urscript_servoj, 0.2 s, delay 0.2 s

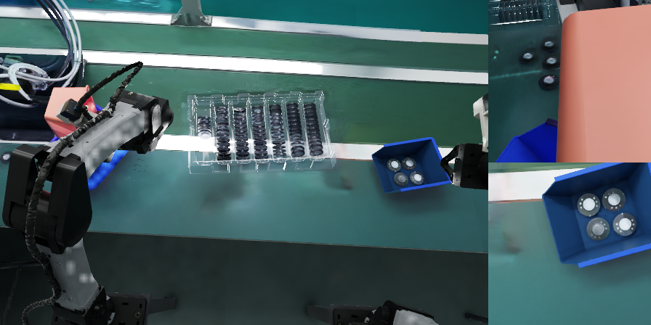R joints -14 78 97 -84 -6 -10, 276 -361 294, 43 0 -90, -4 -100 -1, 39. L joints -14 119 86 -81 -73 -113, 365 381 154, 12 96 -26, 99 -14 -4, 3. Camera 55 -9 803, 38 2 -93, 5 -100 0
servoj([-0.2363, 1.3656, 1.6959, -1.4660, -0.0962, -0.1803]) # right
rq_move(148) # right
servoj([-0.2518, 2.0801, 1.5014, -1.4201, -1.2751, -1.9682]) # left
rq_move(248) # left

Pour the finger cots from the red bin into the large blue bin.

rq_move(149) # right
servoj([-0.1468, 1.8926, 1.4675, -1.1523, -0.9517, -1.5067]) # left
rq_move(255) # left
